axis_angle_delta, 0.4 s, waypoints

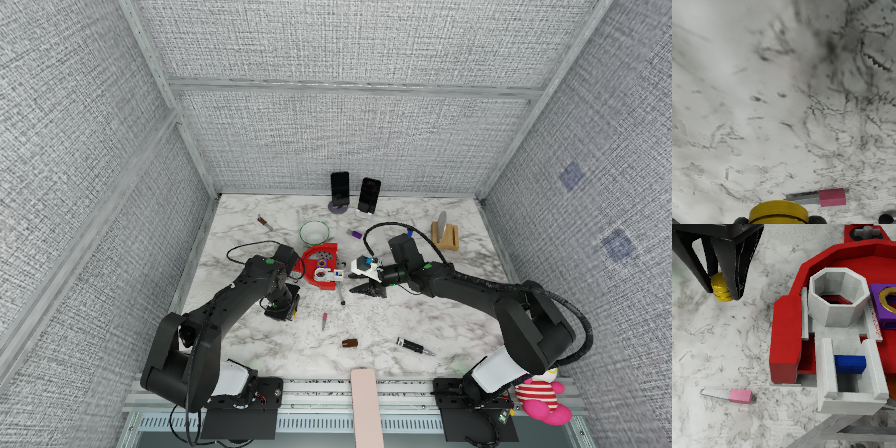R 264 13 132, 1 88 -48, 100 -1 1, 39. L 193 192 78, -7 -20 -98, 95 -32 0, 26. Camera -100 82 882, 62 -2 -79, 0 -100 2

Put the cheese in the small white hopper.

right position: -0.1 0.0 -0.1; rotation: 0.51 -0.85 0.08 0.5
left position: 0.3 -0.6 5.9; rotation: -0.42 -0.27 0.87 0.8; gripper: 2.3
